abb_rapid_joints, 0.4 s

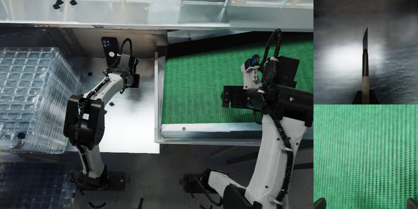R joints -14 76 98 -83 -7 -11, 276 -277 312, 49 0 -87, -1 -100 -1, 94. L joints -13 116 83 -29 -3 -6, 478 129 60, 47 -6 -88, -11 -99 1, 9. Camera 7 -5 843, 40 0 -92, 2 -100 1
T_ROB_R: MoveAbsJ [-13.9,76.3,97.8,-83.0,-6.9,-11.2], vmax, fine, tool0;
T_ROB_R: g_MoveTo 94.0;
T_ROB_L: MoveAbsJ [-12.7,116.4,82.8,-28.6,-2.7,-6.1], vmax, fine, tool0;
T_ROB_L: g_MoveTo 8.7;

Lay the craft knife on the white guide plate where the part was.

T_ROB_L: MoveAbsJ [-17.8,120.9,84.1,-24.9,-6.1,-11.4], vmax, fine, tool0;
T_ROB_L: g_MoveTo 0.0;
